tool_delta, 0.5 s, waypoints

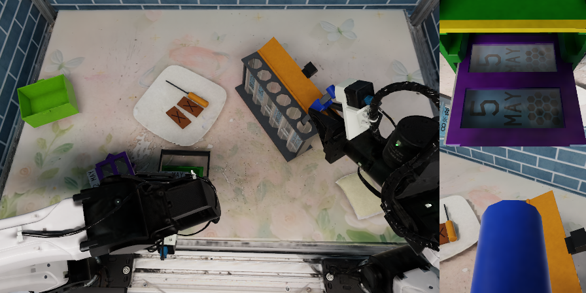R 179 493 273, -48 29 83, 86 -3 51, 25. L -106 562 160, 3 80 60, -100 1 4, 60. Camera 709, -2 93 38, 100 3 0

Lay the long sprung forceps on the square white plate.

R500500500500500500499 L509496513501500500459
